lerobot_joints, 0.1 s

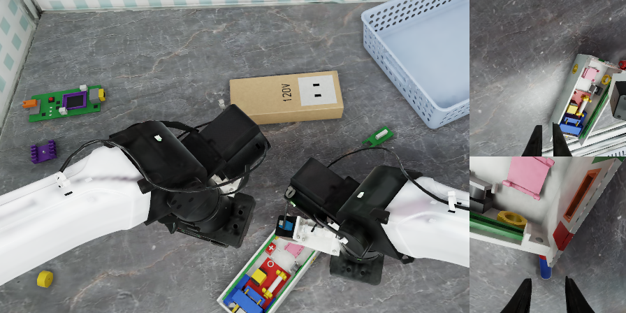R joints 51 96 55 -48 10 -27, 195 -108 39, 14 -10 -99, 97 -19 16, 35. L joints -48 88 65 -57 1 -28, 204 83 115, 11 -14 -99, -31 -95 10, 11. Camera -1 5 713, 47 11 -88, 6 -99 -9
{"right_j1.pos": 51.4, "right_j2.pos": 95.7, "right_j3.pos": 55.1, "right_j4.pos": -48.4, "right_j5.pos": 9.8, "right_j6.pos": -27.4, "right_grip.pos": 38, "left_j1.pos": -47.5, "left_j2.pos": 88.0, "left_j3.pos": 64.6, "left_j4.pos": -56.5, "left_j5.pos": 0.5, "left_j6.pos": -28.1, "left_grip.pos": 12}

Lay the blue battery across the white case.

{"right_j1.pos": 51.1, "right_j2.pos": 93.1, "right_j3.pos": 55.5, "right_j4.pos": -48.4, "right_j5.pos": 6.3, "right_j6.pos": -28.2, "right_grip.pos": 37, "left_j1.pos": -47.5, "left_j2.pos": 88.0, "left_j3.pos": 64.6, "left_j4.pos": -56.5, "left_j5.pos": 0.5, "left_j6.pos": -28.1, "left_grip.pos": 12}
